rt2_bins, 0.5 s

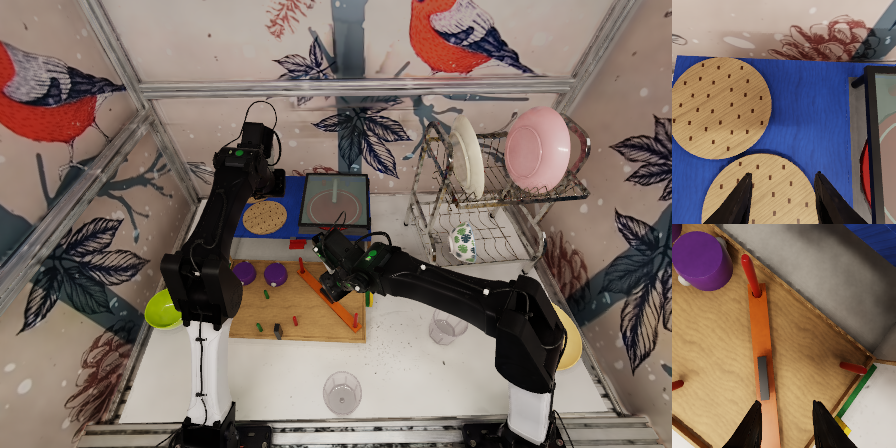R 329 63 128, 43 25 -87, 59 -81 6, 33. L 554 237 230, 57 0 -82, -1 -100 -1, 44. Camera -48 61 797, 64 0 -77, -1 -100 -1

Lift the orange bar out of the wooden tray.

0 130 139 116 129 137 136 164 129 128 128 128 128 129 130
